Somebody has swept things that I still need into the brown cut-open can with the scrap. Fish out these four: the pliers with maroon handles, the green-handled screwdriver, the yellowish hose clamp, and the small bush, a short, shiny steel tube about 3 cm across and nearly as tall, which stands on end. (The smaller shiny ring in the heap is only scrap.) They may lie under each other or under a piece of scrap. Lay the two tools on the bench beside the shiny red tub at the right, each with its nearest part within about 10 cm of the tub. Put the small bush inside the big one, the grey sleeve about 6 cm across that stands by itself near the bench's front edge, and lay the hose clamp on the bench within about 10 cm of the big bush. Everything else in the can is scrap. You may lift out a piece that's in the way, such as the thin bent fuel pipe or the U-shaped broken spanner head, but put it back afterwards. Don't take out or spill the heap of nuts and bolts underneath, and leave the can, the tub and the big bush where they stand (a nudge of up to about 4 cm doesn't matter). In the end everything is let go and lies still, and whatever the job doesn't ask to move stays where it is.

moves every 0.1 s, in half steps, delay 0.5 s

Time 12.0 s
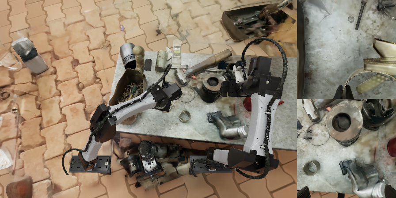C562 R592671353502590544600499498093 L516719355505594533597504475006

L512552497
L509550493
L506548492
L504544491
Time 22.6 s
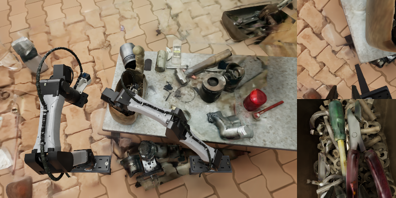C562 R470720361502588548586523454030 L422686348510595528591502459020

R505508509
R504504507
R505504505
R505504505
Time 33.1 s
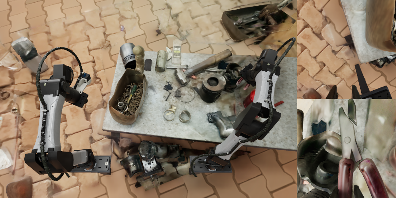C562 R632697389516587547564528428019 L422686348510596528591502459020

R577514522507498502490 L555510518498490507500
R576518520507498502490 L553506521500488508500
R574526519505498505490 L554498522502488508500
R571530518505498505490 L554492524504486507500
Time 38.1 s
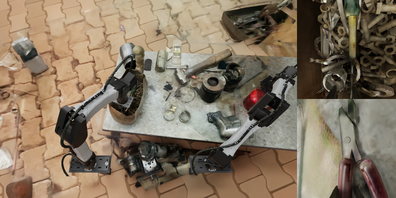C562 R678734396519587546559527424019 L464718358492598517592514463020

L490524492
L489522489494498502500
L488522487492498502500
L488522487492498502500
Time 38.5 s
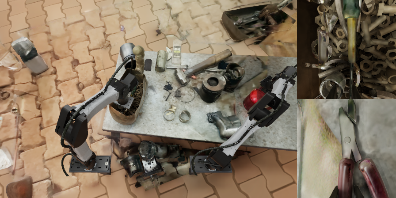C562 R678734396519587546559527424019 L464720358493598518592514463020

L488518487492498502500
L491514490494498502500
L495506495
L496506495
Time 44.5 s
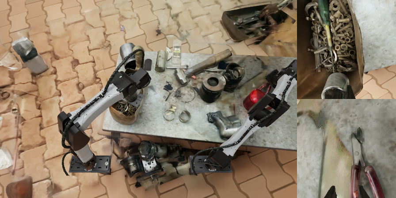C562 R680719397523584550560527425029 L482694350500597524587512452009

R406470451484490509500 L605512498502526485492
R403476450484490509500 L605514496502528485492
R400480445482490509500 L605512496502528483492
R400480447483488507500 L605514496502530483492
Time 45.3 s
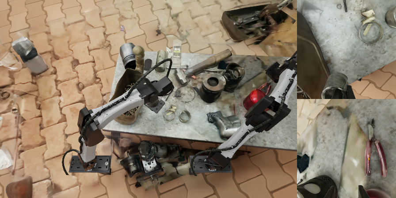C562 R661694391521583552568526431029 L509700347512596524575507434009

R399504441483490505500 L607514491502532483492
R401506442483490505500 L605518490502532483492
R400510440483490505500 L602522486502532483492
R402514438483490505500 L596534486500530485492
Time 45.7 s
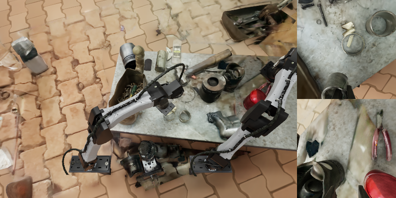C562 R647687386519583553573524436029 L522704346519596522566505425009

R404516437483492505500 L592538487500528485492
R430520449483496505500 L570526491501522487492
R437524451483498505500 L553526496499516490492
R443530451481498505500 L541520499498512492492
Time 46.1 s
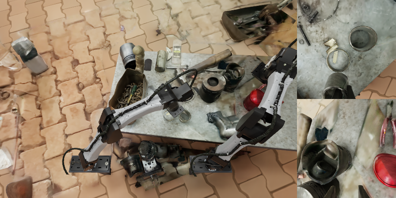C562 R633683382516583553578522441029 L536709345526594521556503417009

R441534450481498505500 L540518503498510492492
R452528453483498505500 L535516501498510492492
R459526455483500505500 L526510497498508492492
R465528456483502505500 L522502496498508492492
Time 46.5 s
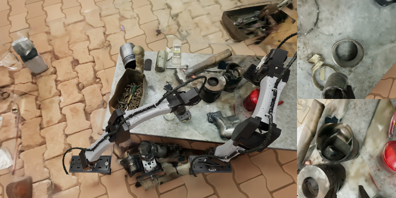C562 R622680378515583554582520446029 L544716343528594518548502412009

R465532458483502507500 L522498496498508492492
R465534458483502507500 L519498495498506492492
R468532459483502507500 L519498495498506492492
R468530461483502505500 L519498495498506492492
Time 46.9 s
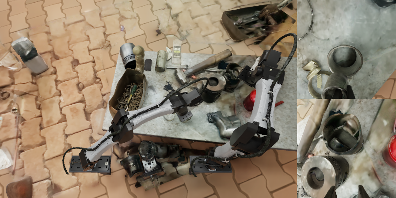C562 R616680376514583554584519449029 L547719344528594517547502412009

R470530460483502505500 L517498495498506494492
R475532461483502505500 L513500496499504496492
R481534462483502505500 L510500499
R484534465483502505500 L506500500
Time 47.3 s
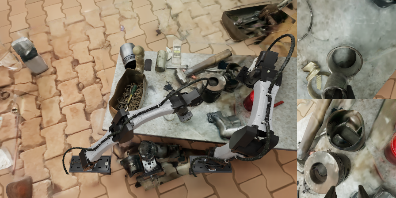C562 R612680374513583554584519450029 L547719344529594517546502411009

R487534466483504505500
R487534466483502505500
R487534466483504505500
R488528470485502506500
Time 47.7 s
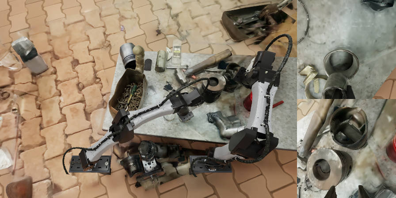C562 R610679374513583554585519450029 L549719343532594516544500410009

R493516481491502505500
R497506490
R499502496
hold
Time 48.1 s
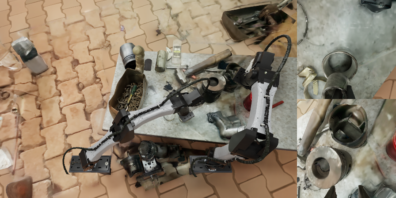C562 R609681372512585551584518449029 L550719343532593516544500410009

hold
hold
hold
L501514502
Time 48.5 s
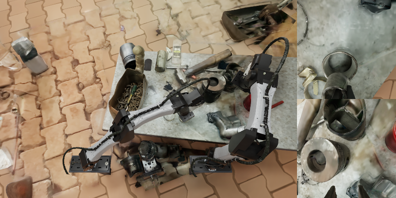C562 R608683369511588547584517448029 L550719343532593516544500410009

L504528505
L506542507
L506552507
L504552505
L504544505
L501534504
L501528504
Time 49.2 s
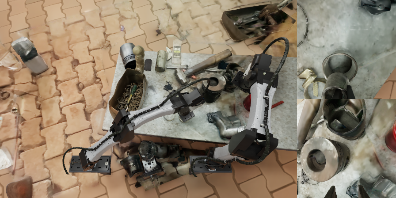C562 R608683369511588547584517448029 L551720344533593516544500410009

L501528504
L501528504
L499532502
L497530503
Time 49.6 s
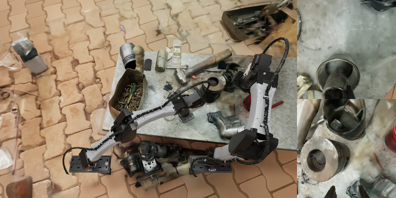C562 R608683369511588547584517448029 L552726344532593516544500410009

L494524502
L494518502
L494514500
L494514500
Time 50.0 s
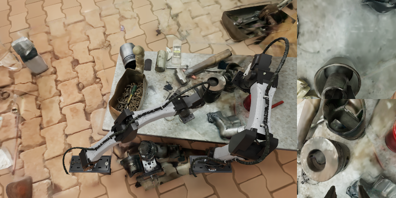C562 R608683369511588547584517448029 L553728344533593516544500410009

L494514500
L494512500
L496508499
L498504501
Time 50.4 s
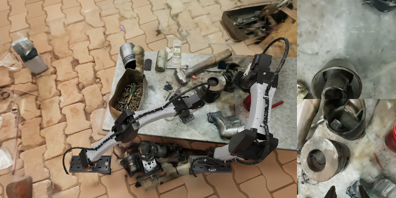C562 R608683369511588547584517448029 L553729345533593516544500410009

hold
hold
L500498500500500500514
L500498500500500500513
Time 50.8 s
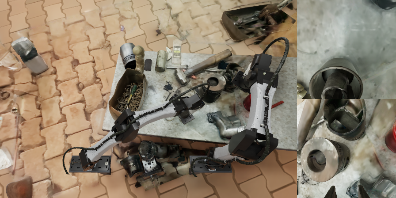C562 R608683369511588547584517448029 L552731344532593515544500410009

L500480500501500496510
L498462499502500493500
R479504500 L498434499505500488500
R458506499500498500500 L497402497506500486500
R435506499501496502500 L485376498506498486500
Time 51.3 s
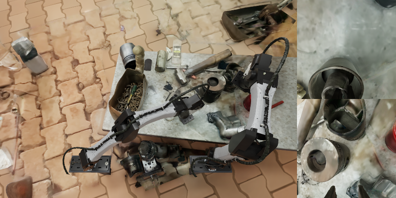C562 R608683369511587547584517448029 L552731344532593516544500410020

R425500500 L473362499506496486500
R425498500504500501500 L450368499504492491500
R427500497504502501500 L432380500501490496500
R429502497505504503500 L413404501497486503500
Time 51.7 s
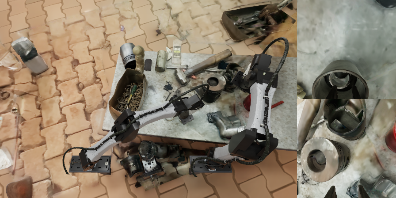C562 R606685369510588546584517448029 L552731344533593516544500410020

R429500499505504503500 L405424501495484505500
R428500501507504502500 L400436499494484508500
R428498501506504500500 L399438497496484507500
R430498501504504501500 L402432498497482503500
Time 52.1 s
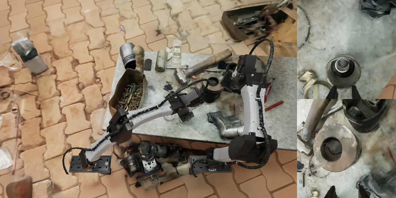C562 R592686369507588547586518453029 L548715344537591519545500411020

R430498501504506501500 L400432499499482502500
R432498500505506503500 L398434499499482502500
R430500503505506503500 L398440499499482502500
R431502505504506501500 L396446500499482502500
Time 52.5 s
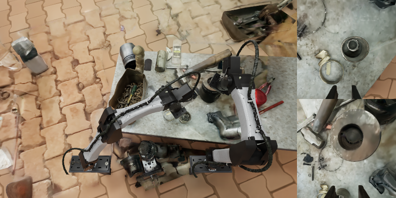C562 R579687369504587549587521456029 L536708345532593518550500413020

R429504505502506501500 L396452498501482502500
R427504508502504499500 L396454498501482502500
R428500510504504501500 L397454495500482500500
R427492512506504500500 L398456497500482500500
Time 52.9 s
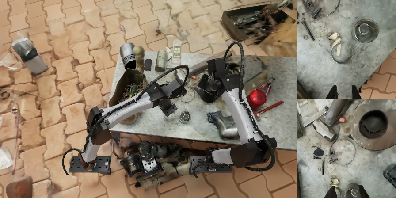C562 R565686368501586551588523458029 L522701345529594519556499417020

R427488512507506502500 L395460496501482502500
R425486514507506502500 L396464493501482502500
R427488512507506502500 L396468491501484502500
R426490510506504500500 L396470491501484502500
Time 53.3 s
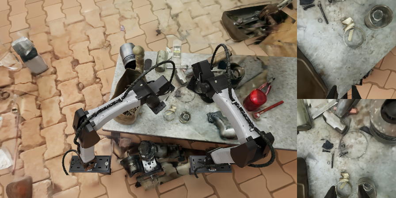C562 R552688367499587550589524460029 L508697346526594520563499422020

R426492510506504500500 L396472491501484502500
R426492510504504501495 L398474491501486502500
R425494508504504499495 L399478488499488502500
R425494508504504499500 L399478487499488502500
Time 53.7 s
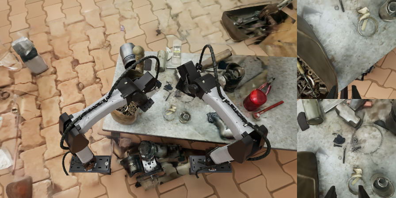C562 R539687368496585552589527462029 L493694347524595522570499428020

R428498503503502497500 L401480486499490502500
R430502503 L402482482498490501500
R432504502501502498500 L403484481498492501500
R430506501 L405484481498492501500
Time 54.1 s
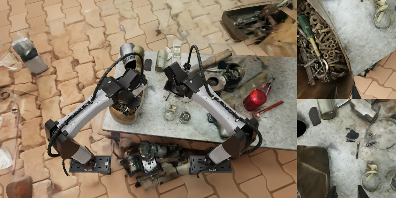C562 R526686368493584554589530465025 L478691348520595525577500436020

R430508501503502495500 L407484480498492501500
R430510501503502495500 L409488479496492499500
R430514501503502495500 L409490478496492499500
R432518500503502495500 L413490476496494499500
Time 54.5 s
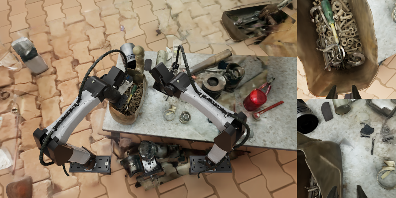C562 R512686369490583555589532467025 L462689349517595527582502443020

R432520500 L414490476498494499500
R432524500503502495500 L416490475498496499500
R435526499503502495500 L423490476498496499500
R461524500502502493500 L450492477
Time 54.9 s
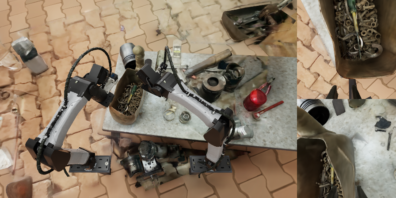C562 R499687369487582556589534469025 L447688350514595528587502451020

R465524501502502493500 L461492478498502499500
R469524502502502493500 L467490478499502498500
R466524503502502493500 L466490480
R473524499502502491500 L474488482501500498500
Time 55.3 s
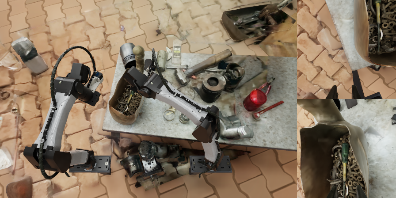C562 R486689369485581557589536471025 L431687350510595528591502458020

R479524498502502491500 L491488484
R485522498502502491500 L504488484
R487522499502502493500 L506488484
R488522501502502493500 L506488484
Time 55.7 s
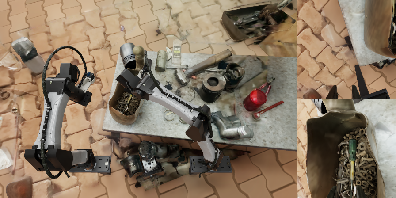C562 R479691369484581557588537472025 L423688350509596527592503460020

R488522501502502493500 L506488484
R484522502502502493500 L506488484
R482522503502502493500 L505488486
R486516502502502493500 L504490491
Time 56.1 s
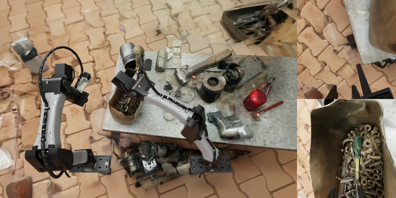C562 R476693369484581557589537473025 L422688350508596527592503460020

R496514499502502493500 L503494495
R502514499502502491500
R504514499502502491500
R504514499502502491500
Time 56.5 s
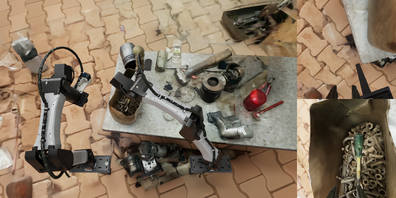C562 R473695369483581557589537473025 L422687348510596527591502459020

R504514499502502491500
R504514499500502494500
R502512499
R502506501
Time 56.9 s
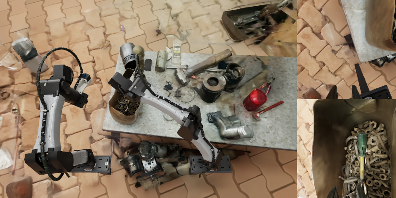C562 R472695369483580557589538473025 L422687347511596527591501459020

hold
hold
hold
hold
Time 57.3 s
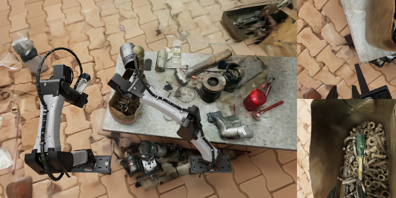C562 R473697369486580558589536473025 L422686347511596527591502459020

R499518504497500497500
R496540509495502495500
R497564513492502492500
R498578517487502491500
R499582519487502491495
R497580519488504493495
R498572521489504497500
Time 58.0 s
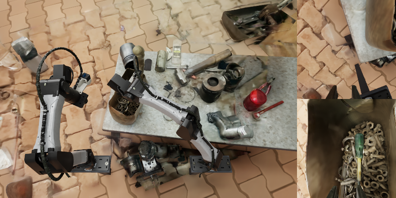C562 R472699369487581557590534472025 L422686347511596527591502459020

R498558521490504501500
R497544519492502502500
R495536518495502505500
R494530516495500505500
